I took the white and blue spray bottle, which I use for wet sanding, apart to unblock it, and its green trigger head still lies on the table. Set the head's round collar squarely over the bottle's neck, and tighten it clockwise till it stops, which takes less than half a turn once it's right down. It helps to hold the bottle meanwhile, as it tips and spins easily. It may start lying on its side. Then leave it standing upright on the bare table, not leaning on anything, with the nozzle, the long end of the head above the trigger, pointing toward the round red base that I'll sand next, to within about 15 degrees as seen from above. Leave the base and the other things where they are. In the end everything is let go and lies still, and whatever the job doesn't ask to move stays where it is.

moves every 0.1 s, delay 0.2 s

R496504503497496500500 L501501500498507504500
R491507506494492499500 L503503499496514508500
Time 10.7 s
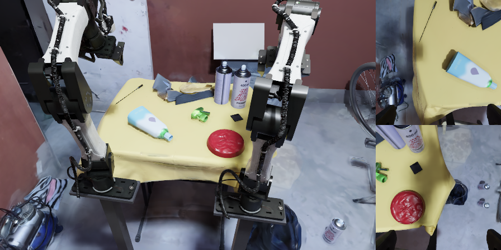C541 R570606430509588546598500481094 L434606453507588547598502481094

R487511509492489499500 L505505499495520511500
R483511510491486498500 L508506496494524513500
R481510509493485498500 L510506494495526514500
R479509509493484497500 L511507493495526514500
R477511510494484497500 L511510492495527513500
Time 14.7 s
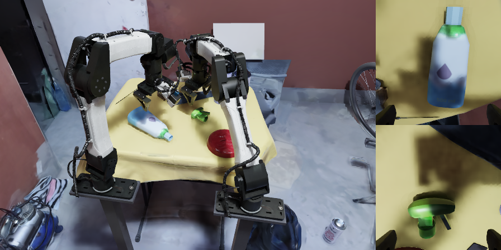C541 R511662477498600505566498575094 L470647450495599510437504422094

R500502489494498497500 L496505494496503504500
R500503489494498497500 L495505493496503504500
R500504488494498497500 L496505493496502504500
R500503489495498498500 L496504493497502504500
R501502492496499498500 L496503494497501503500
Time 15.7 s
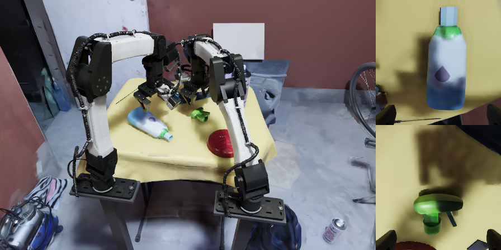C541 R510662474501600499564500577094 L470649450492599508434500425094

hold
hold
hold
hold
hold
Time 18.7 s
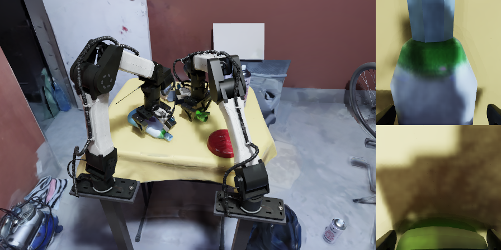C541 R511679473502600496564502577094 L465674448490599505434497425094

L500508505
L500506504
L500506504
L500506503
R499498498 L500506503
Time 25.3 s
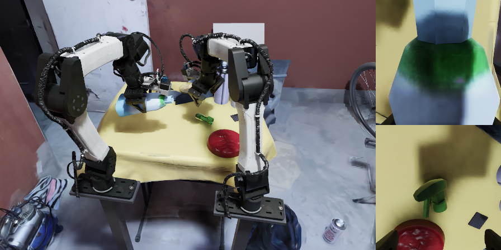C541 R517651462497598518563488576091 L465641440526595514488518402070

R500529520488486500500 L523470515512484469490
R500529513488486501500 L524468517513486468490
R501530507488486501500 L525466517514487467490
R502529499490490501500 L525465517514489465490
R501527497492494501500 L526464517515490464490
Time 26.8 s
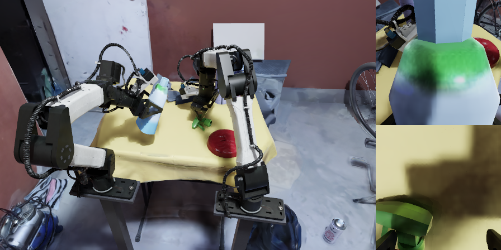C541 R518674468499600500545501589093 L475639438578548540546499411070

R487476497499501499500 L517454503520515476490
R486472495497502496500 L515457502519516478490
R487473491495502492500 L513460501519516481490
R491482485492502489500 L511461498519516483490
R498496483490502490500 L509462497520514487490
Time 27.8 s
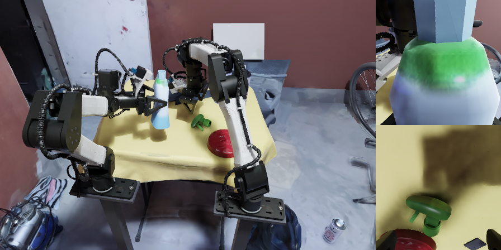C541 R508662465507600498543499590093 L480634441594517530532488406070

R504507491492503489500 L504480494516512493490
R507509490492503491500 L503482494516510494490
R509509490492503493500 L503484493516509495490
R508509493493502494500 L502483494516508495490
R507509495494502495500 L502481495516507496490
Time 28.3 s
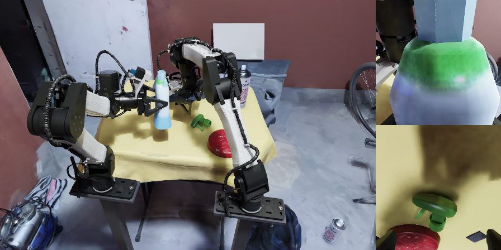C541 R507662463515599495544498590093 L481635440596512524526487404070

R506510495494502496500 L502480495516506496490
R505509495495501496500 L502479495516506497490
R504505496497501498500 L501480495515506497490
R503500498 L501481495514506497490
R501498499 L501482496513505497490
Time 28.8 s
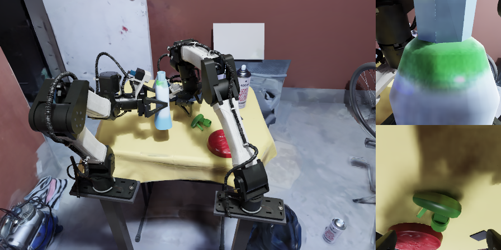C541 R508664462519598490545501589093 L481635440597510523524489404070

R501498500 L501485498512503498490
R501498500 L501488500510502499490
R501498500 L500491501508500499490
L500494502506500500490
L500496502505499500490
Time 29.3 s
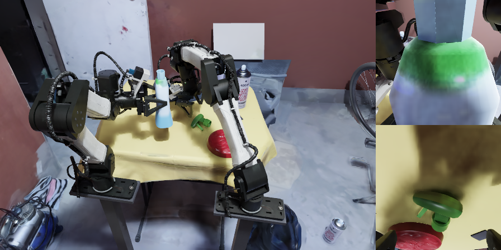C541 R508664462519597489545501589093 L482632439598505518518495402070

L500498502
L500499502
L499500502
L500501502
L500501502
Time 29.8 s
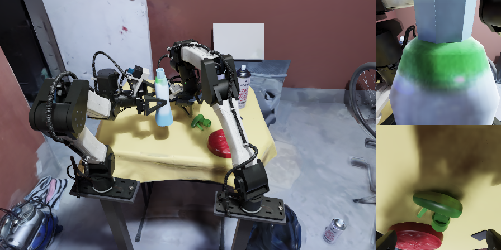C541 R508664462519597489545501589093 L482630439598504518518500402070

L500501502
L500501502
L500501502
L500501502
L500501502
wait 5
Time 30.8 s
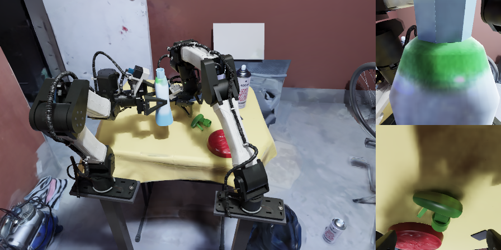C541 R508664462519597489545501589093 L482630439598504519519500402070

hold
R500501498501503499500
R500503497503507498500
R501509496505510498500
R502514495507512497500
R499515501509510499500
R495515509512508501500
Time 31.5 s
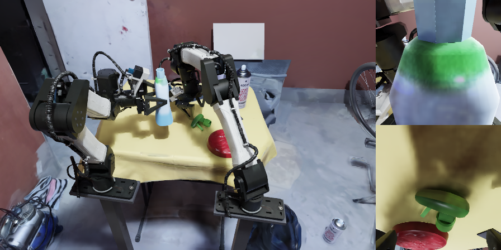C541 R510667459522596485550502587093 L481630439598504519519500402070

R493514513513505502500
R494515514512503503500
R493509515511502503500
R493508515510501503500
R494507514510501503500
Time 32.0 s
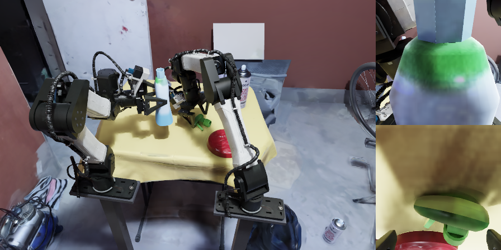C541 R512673456524596484556500583093 L481630439598504519519500402070

R496509512509501502500
R497510511508501502500
R497509512509501503500
R497509512509501503500
R497507512508501502500
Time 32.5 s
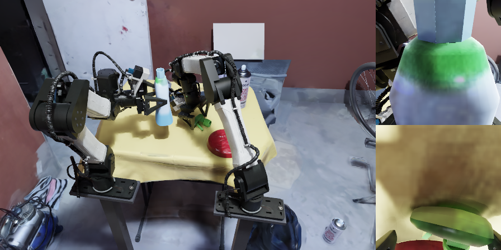C541 R511676456523596486556499583093 L481630439598504519519500402070

R495503513509500503500
R495501513509500503500
R496501513508500502500
R497500512508501502500
R497500512508501502500
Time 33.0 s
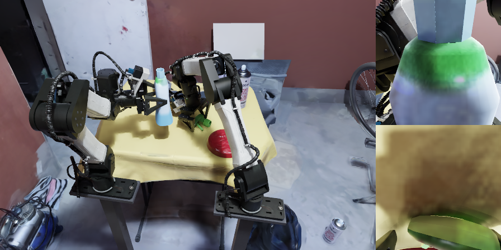C541 R512678456523596486556498583093 L481630439598504519519500402070

R497499511507501502500
R497499510506501502500
R497500507504500502500
R498501504
hold
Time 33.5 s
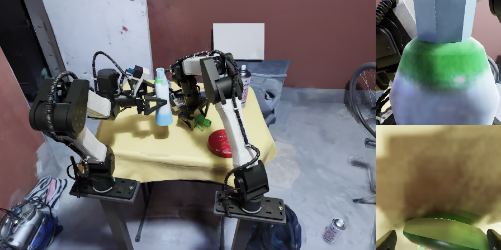C541 R511678459522597492557494582093 L481630439598504519519500402070

hold
hold
hold
R501502499499500500489
R501503499499500500489
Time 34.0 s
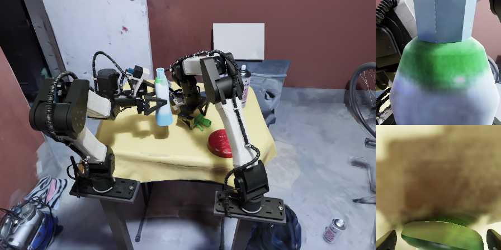C541 R510678459521598493557493582093 L481630439598504519519500402070

R500503498499500500493
R500503498
R500503498
R500503499
R500502499
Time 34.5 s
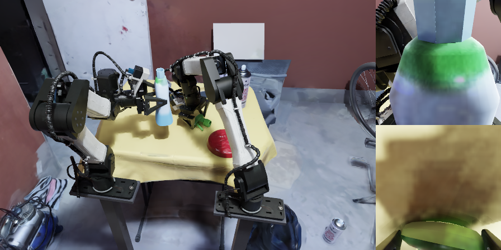C541 R511678459521598493557493582082 L481630439598504519519500402070

R500502499
R500502499
R500502499
R500502499
R500502499
R500502499
R500502499
R500502499
R500502499
R500502499
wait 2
R499501500500500500460
R500501500500500500460
R500501500500500499460
R500501500500500499460
R500501500500500500460
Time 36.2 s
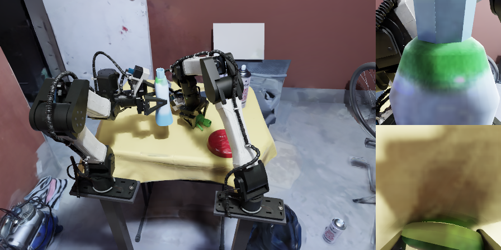C541 R511678459521597493557494582072 L481630439598504519519500402070

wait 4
R503486498500501501490 L502500499499502500490
R506472496500502503490 L504500498499503500490
R507463495500502504490 L505500498499504500490
R510451491500503511490 L508498496500506500490
R510442489501504518490 L510497496501507500490
R509439485502504523490 L512495495502508500490
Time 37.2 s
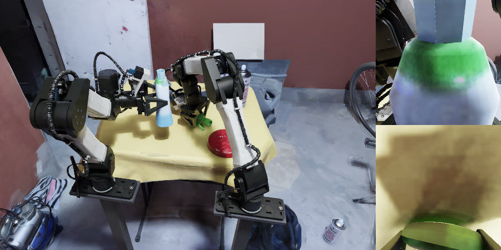C541 R512676459520598492558495581072 L482632439598505518518497402070

R508443479501503525490 L513493496503509499490
R505450475500502526490 L513492495504509499490
R503454474501501527490 L513492495504509499490
R502456473503500527490 L513490494506509499490
R500455473506500528490 L513489495506510498490
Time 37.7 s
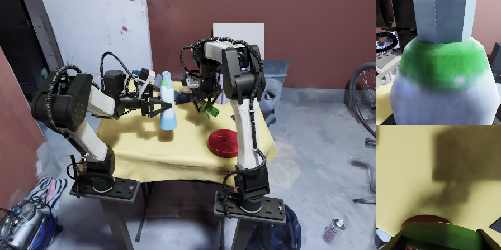C541 R518658455494600497564506576072 L486634438599507511512493401070

R498455476509499528490 L513490495506510498490
R496455479512499528490 L513491494506510498490
R496457482514499528490 L513489493507510498490
R495458483516499528490 L513488493508511497490
R495459483518498527490 L513489494508511497490
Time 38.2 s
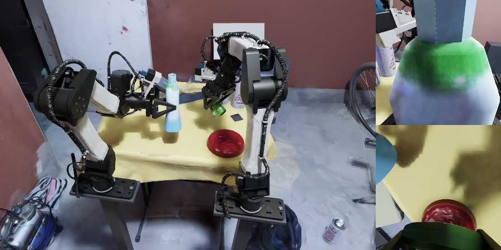C541 R522644444466594502564521574072 L491635436600507503504491400070

R494459484520498526490 L513490494507511497490
R493459485522497525490 L513490493507510497490
R492460486523497525490 L513490493508511497490
R492462487525496524490 L513491493508510497490
R491463487526495523490 L512492494507510497490
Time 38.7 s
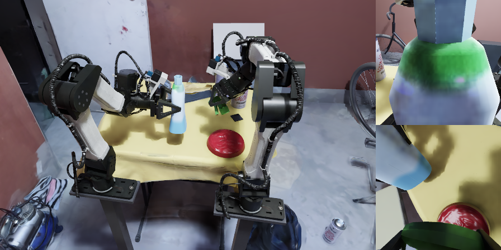C541 R524634435443580518561526575072 L495636435600507494495490401070

R490464488527494521490 L510493494507509497490
R490464489528494521490 L508493495507509497490
R490466491527493519490 L505498495507508496490
R490469493527492517490 L504503495507507496490
R489471495526491515490 L503508494506506496490
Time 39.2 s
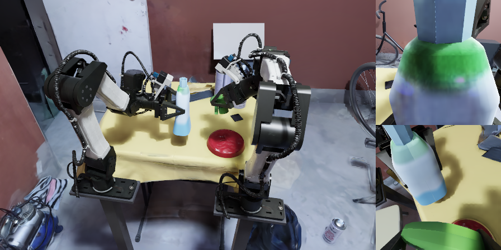C541 R524627428427559534555522581072 L499637434599507488489491401070

R489473495525491514490 L502510491506506496490
R488474495523491513490 L501511490505505496490
R488474495522490512490 L500513489504505496490
R491477497518492509490 L500512489504505496490
R494479498515494506490 L500510490504505496490
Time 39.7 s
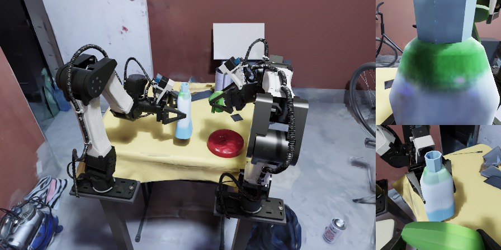C541 R521623425417540539547513587072 L500643435599506486487494401070

R496482499512496505490 L499508490504505497490
R497484499510497504490 L499507490504504497490
R497486498509497503490 L499507490503504498490
R497486498508498503490 L498509490503503498490
R498488498506498503490 L498505490502503498490
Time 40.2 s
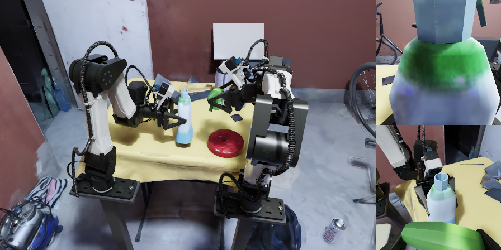C541 R520621425414534539543507590072 L500649435599504485486495401070

R499492499504499502490 L498505491502503499490
R499497500 L498505492502503499490
L498505492502503499490
L498507492502503500490
L498507492503503500490
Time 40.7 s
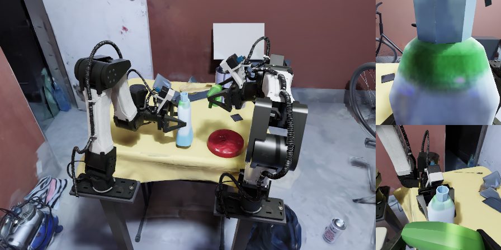C541 R519617425413529539542502591072 L500652435599504485486495401070

L498506492503503500490
L498506492
L498506492
L498505492498503501490
L498505492498503501490
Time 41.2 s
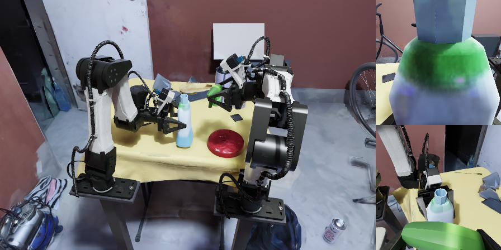C541 R519617425413529539542502591072 L500653435599505485485499401070

L498504492498503500490
L498502493
L498502493
L498501494
L498501495
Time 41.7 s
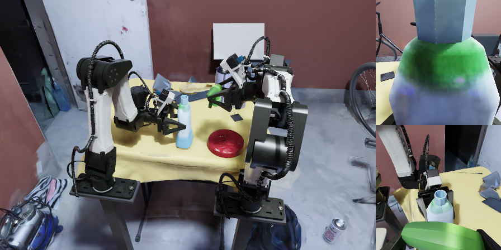C541 R519617425413529539542503591072 L500654434599505484484498401070

L499501497
hold
hold
hold
L500504500
